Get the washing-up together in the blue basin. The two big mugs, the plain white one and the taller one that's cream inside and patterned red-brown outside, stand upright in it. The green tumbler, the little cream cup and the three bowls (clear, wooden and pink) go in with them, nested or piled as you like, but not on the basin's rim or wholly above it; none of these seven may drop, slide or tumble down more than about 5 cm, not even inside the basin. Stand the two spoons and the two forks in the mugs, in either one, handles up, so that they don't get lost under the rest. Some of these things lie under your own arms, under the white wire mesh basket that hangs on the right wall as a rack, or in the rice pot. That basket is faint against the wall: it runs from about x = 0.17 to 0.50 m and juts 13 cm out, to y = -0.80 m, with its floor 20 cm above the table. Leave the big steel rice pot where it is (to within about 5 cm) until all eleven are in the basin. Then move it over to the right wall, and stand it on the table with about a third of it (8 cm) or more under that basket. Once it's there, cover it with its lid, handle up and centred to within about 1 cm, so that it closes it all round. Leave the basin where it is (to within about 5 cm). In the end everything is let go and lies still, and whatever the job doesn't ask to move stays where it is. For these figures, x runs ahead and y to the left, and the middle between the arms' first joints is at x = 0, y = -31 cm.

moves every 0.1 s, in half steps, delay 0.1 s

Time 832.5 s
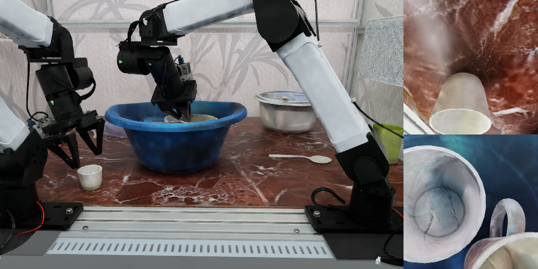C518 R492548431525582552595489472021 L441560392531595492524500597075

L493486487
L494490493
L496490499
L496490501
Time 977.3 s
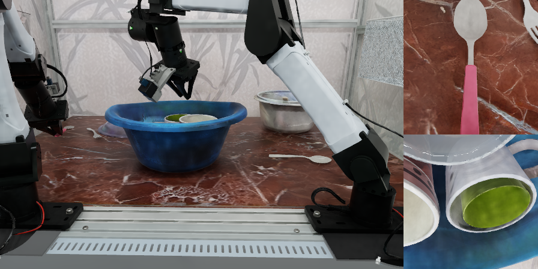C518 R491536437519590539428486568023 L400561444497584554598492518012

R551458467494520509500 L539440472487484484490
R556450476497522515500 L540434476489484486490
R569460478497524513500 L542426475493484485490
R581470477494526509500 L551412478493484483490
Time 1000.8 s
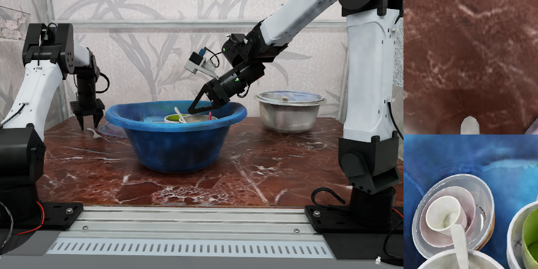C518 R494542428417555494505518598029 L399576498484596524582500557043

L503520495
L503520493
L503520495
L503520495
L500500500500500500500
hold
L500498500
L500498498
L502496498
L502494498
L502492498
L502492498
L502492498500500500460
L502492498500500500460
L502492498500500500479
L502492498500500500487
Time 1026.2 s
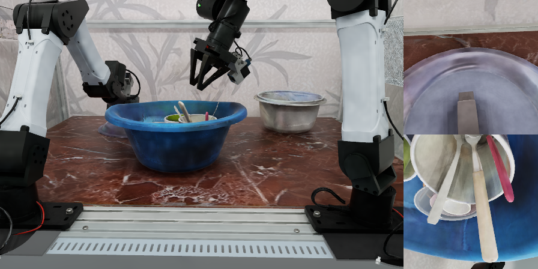C518 R499525417453588491548517414034 L437563504505551586600500494049

L499508516
L499508516
L499508515
L498506509
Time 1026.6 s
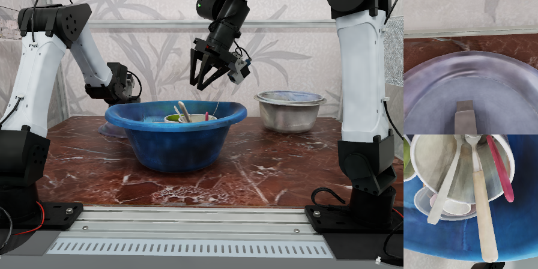C518 R499525417453588491548517414034 L437564507505550586600500494049

L498504502
hold
hold
hold
L500500500498500500460
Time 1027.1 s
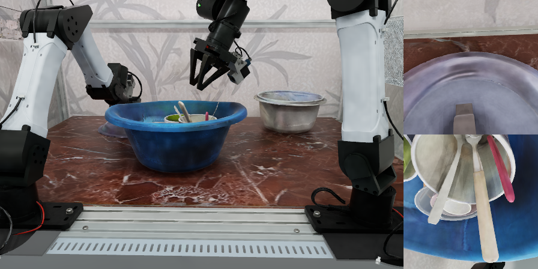C518 R499525417453588491548517414034 L437564507505550586600500494049

L500502500498500500460
L500502500498500500470
L502504498498502500485
L502504498498500500485
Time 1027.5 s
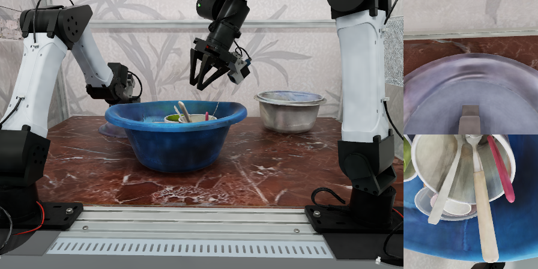C518 R499525417453588491548517414034 L437564507505550586600500494015

L502504498498500500485
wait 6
R519480492495498497519 L503484493494504501490
R538458486493494495519 L505466487488506502490
R554434495503482495510 L526428487490522502490
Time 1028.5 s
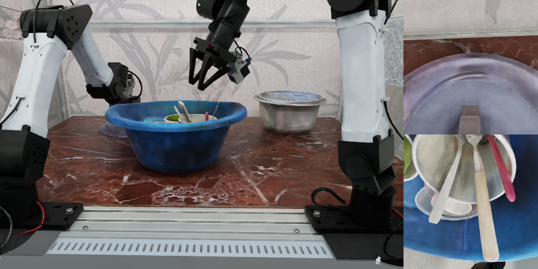C518 R500523417453588491548517414052 L437563508505552585600500494015

R567428507513474493500 L546394485494538501490
R570458512518466488500 L561376490502548500490
R569490517519462484500 L570362502512552498490
R556516513513466481500 L557364511520544496490
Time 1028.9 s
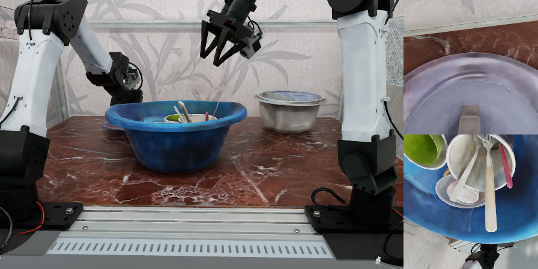C518 R509511421454589497557527422052 L443559505518562577597499478015

R551530522512462479500 L565364517527546494490
R549536531516458478500 L575366519531550494490
R552546536516452476500 L588376523531556494490
R553550540517450474500 L597388523533560493490
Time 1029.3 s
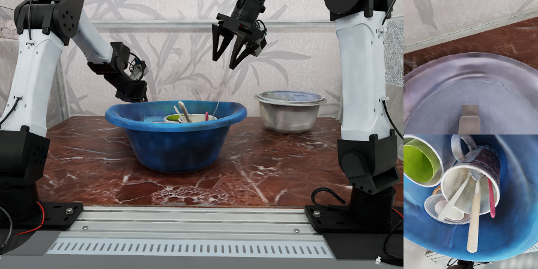C518 R517514426462593498571528435052 L451550507534560573591498459015

R553554538514448471500 L602418520529562494490
R553556538512446471500 L608450509523564493490
R553554538510446469500 L608466499519564494490
R555554540508446470500 L607464493519566494490
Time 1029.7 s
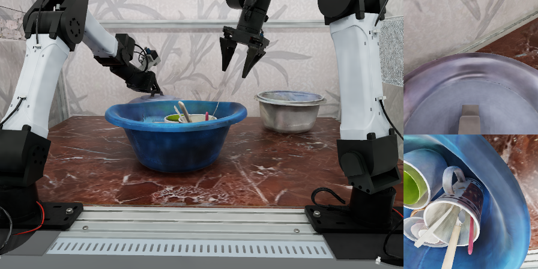C518 R524521433474597499587523456052 L464546511554555564577499436015

R555548542508446470500 L604454491523566493490
R556544544508444470500 L602444490525566491490
R554536546508444470500 L602444481527566491490
R555534548508446470500 L601450473526566489490
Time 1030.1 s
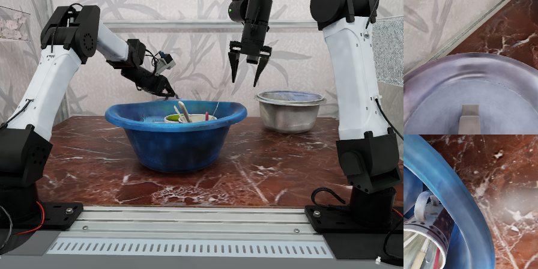C518 R531528440487599500597512479052 L478547512569553548557501418015

R553530552508446470500 L597462464524564489490
R556528554506446468500 L592472461522562489490
R553526559508446470500 L581484459518556490490
R553526559506446468500 L571492459516552489490
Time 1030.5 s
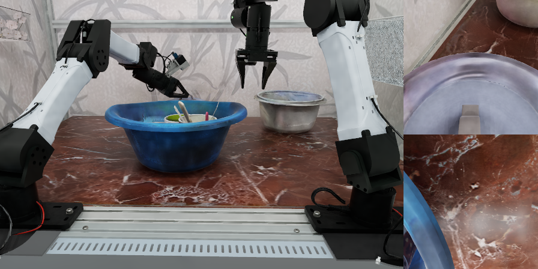C518 R538531448500600505600500503052 L491549509580551531534505406015

R551524559506446470500 L557498460512544489490
R548522566508446470500 L547500462510538490490
R546522568509448472500 L538500466506532491490
R543520571509450472500 L533496471506526489490
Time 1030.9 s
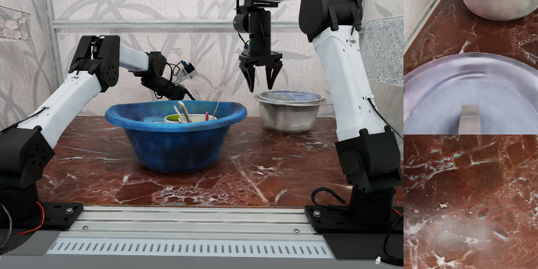C518 R545533456511599510595486527052 L498557505583552519519504402015

R541520573509450472500 L527492474504522489490
R539520574509452472500 L522492477502518489490
R539522574507452472500 L520490480500514490490
R537520572507454474500 L517486482502512489490
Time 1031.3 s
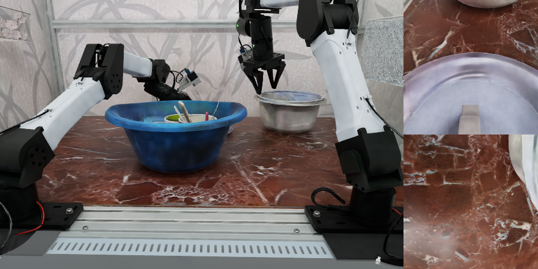C518 R551535466520596519585474546052 L499563502583554513515501401015

R526516558504464479500 L518476486503512487490
R522514551504468481500 L518480486502512489490
R518514547505472483500 L517484484502512489490
R519516543503474485500 L515486485502510489490
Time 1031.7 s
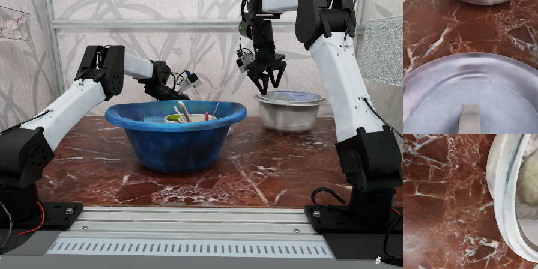C518 R554536473524594526573465558052 L499563502583554513514501401015

R519518541501478485500 L515490485500510490490
R515522532500484488500 L515490485500510490490
R511520526500486490500 L513490485500508492490
R509518525500488492500 L513492485498508492490
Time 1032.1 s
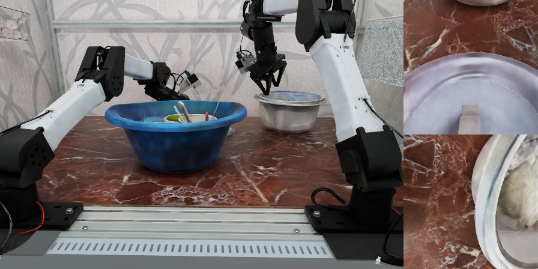C518 R556536477526592530566460564052 L500563502584553512514501401015

R511518524500490492500 L513494483498508492490
R515522523498490492500 L513496483499508494490
R515524523498490492500 L513500483499508494490
R510526518497492495500 L511498484499508494490
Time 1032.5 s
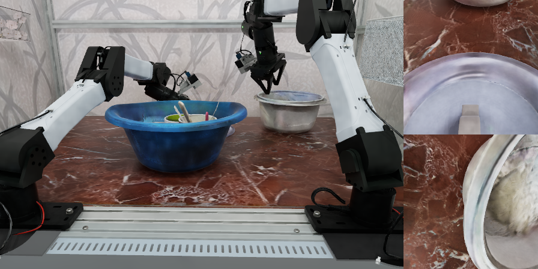C518 R557536480527590533562457566052 L500564502584553512513501401015

R507526513497496495500 L511498484499508494490
R504526509495498495500 L511498484499508494490
R504526507495498497500 L511498484499508494490
R503528505495498497500 L511498484499508494490
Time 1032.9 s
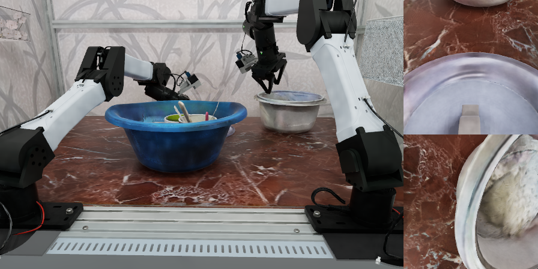C518 R558536481527590534561456566052 L500564501585552511513500401015

R503524505 L509496486499506496490
R503522504 L508494488
R502518502 L508494490
R502510500 L508496490
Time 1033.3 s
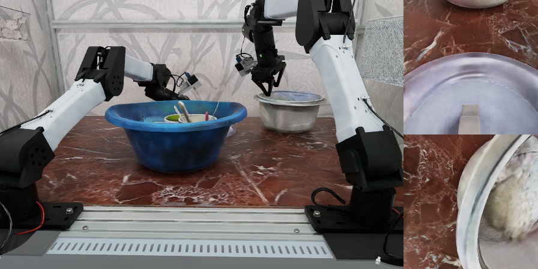C518 R558539481528590533560457567052 L500564501585551510511500401015

L505496493
L503496495
L502496498
L500496500
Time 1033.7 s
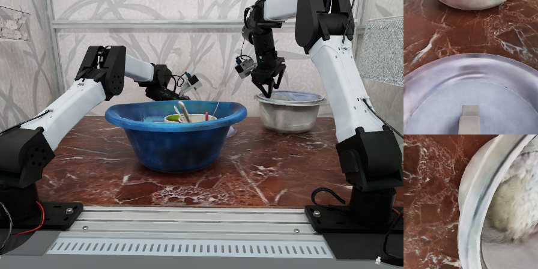C518 R558539481528590533560457568052 L501564500586551509510500400015

L500496500
L500496500
L498496502
L498496502
L498496502498498500532
L498496502498498500532
L498496502500498500525
L496494509
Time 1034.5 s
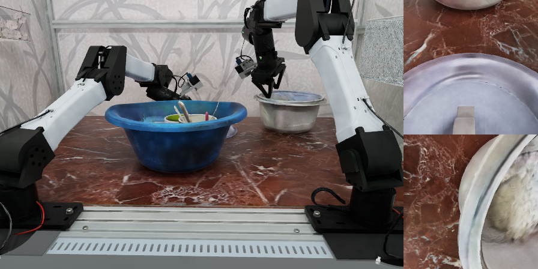C518 R558539481528590533560457568052 L502565498586551507509498400046

L492494512
L492492510
L496492509
L497494507
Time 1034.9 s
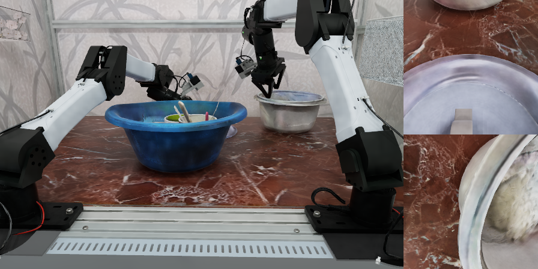C518 R558539481528590533560457568052 L503564498586551507509498400046

L475482499504502499500
L453472491504506499500
L433454489505506497500
L420438490507504493500
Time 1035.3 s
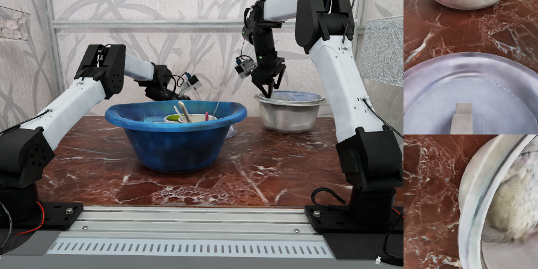C518 R558539481528590533560457568052 L498562498586551507509499400046

L436444488505504493500
L443442483504502489500
L448444476501502485500
L443444473501500484500
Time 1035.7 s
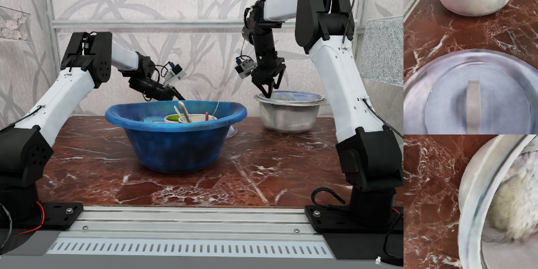C518 R558539481528590533560457568052 L487554497588547509510499401046

L440434475504496481500
L436430474508494478500
L439432472508494478500
R506514509 L445432468508492478500
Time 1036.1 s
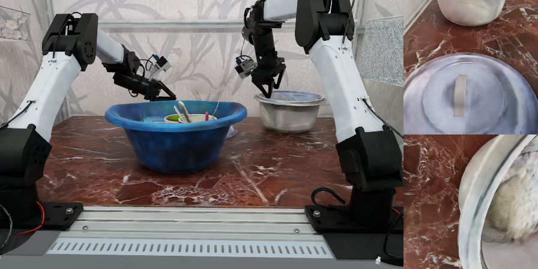C518 R558539481528590533560457568052 L477545492591539513515498401046

R512530520502498500500 L446436464508492478500
R514542528 L447442462506492478500
R517550531 L445442462506492478500
R513550532 L445446462506492480500
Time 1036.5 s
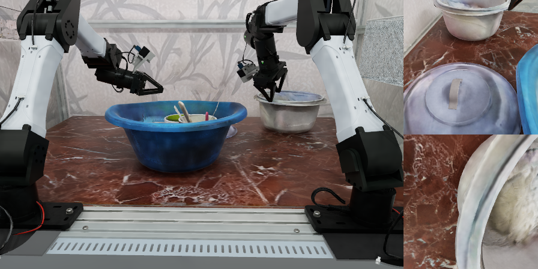C518 R561543483529590532560457568052 L468537485593530519521498402046

R510554529 L450452463507492482500
R502542522 L469466478506496489500
R501544524 L481476487506498491500
R503548524 L488488492503500493500
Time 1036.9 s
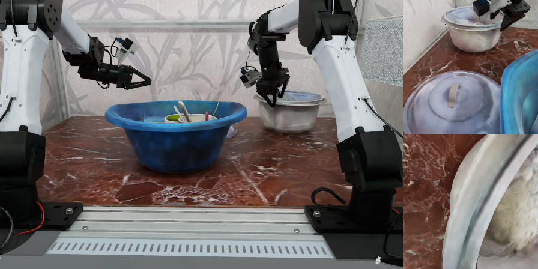C518 R563548485529590534559456567052 L461530480594523524524499403046

R504556522498500502500 L488496490
R506556519 L486494493501498496500
R504550518 L486492493
R501542516 L488494492
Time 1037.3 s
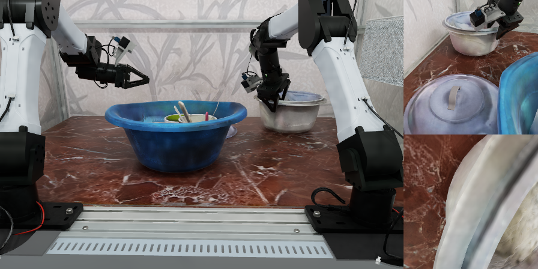C518 R564553487530590533560455567052 L460530479595521524525499403046

R499540515 L491494496
R499540515 L491496494
R498542513 L491498494500498498500
R498540511 L491498494
